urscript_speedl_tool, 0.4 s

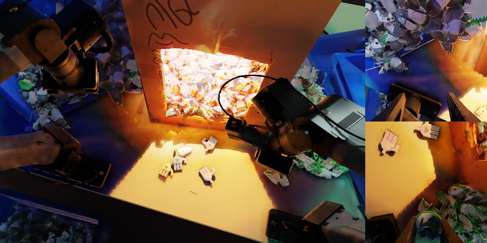R 189 594 200, -7 99 14, 41 -10 91, 30. L -238 528 341, -12 96 25, 99 10 8, 56. Camera 717, 0 90 43, 100 0 0

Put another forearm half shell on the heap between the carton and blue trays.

speedl(in_tool([-0.116, 0.062, -0.026, -0.05, 0.07, 0.42]), a=5) # right
rq_move(185) # right
speedl(in_tool([-0.105, 0.061, -0.033, -0.06, -0.09, 0.21]), a=5) # left
rq_move(100) # left
